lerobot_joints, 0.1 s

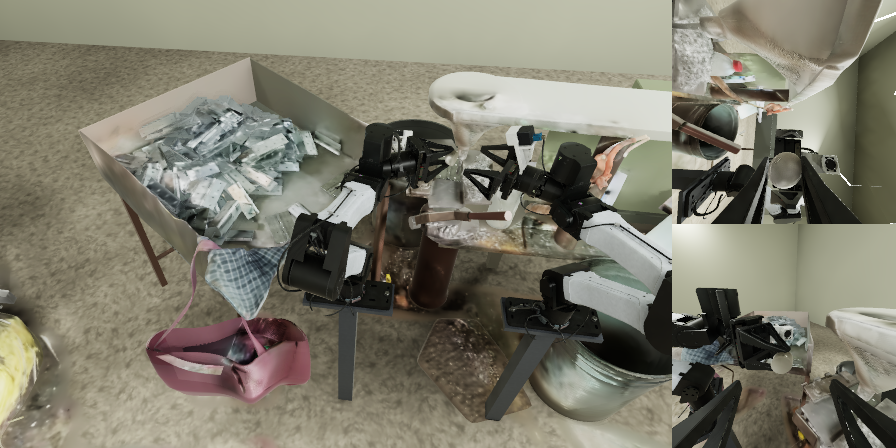R joints 26 35 24 11 -39 -1, 191 -21 282, 43 90 -1, 90 -43 0, 94. L joints -14 41 23 16 51 -91, 215 44 270, 43 -90 -3, 5 0 100, 34. Camera -635 168 909, 68 10 -72, 15 -99 0
{"right_j1.pos": 26.0, "right_j2.pos": 35.5, "right_j3.pos": 23.5, "right_j4.pos": 10.7, "right_j5.pos": -38.6, "right_j6.pos": -0.9, "right_grip.pos": 99, "left_j1.pos": -13.6, "left_j2.pos": 40.5, "left_j3.pos": 22.6, "left_j4.pos": 15.6, "left_j5.pos": 51.1, "left_j6.pos": -90.9, "left_grip.pos": 36}

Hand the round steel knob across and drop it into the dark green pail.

{"right_j1.pos": 26.1, "right_j2.pos": 35.6, "right_j3.pos": 23.9, "right_j4.pos": 10.9, "right_j5.pos": -38.2, "right_j6.pos": -0.6, "right_grip.pos": 99, "left_j1.pos": -13.3, "left_j2.pos": 40.6, "left_j3.pos": 23.5, "left_j4.pos": 15.6, "left_j5.pos": 51.1, "left_j6.pos": -90.5, "left_grip.pos": 0}
